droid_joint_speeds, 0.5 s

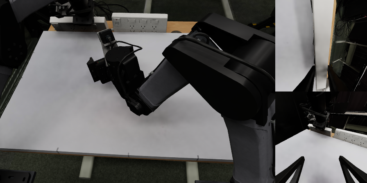R joints 50 116 50 53 20 3, 373 52 98, 85 48 -23, 50 -87 1, 91. L joints -18 147 138 -53 -15 -108, 589 161 67, 51 11 -85, 86 2 51, 32. Camera -76 -89 552, 57 6 -82, 6 -100 -4

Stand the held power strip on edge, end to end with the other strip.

[0.00, 0.00, 0.00, 0.00, 0.00, 0.00, 0.00, 0.00, 0.06, 0.10, 0.01, -0.02, 0.00, 0.66]
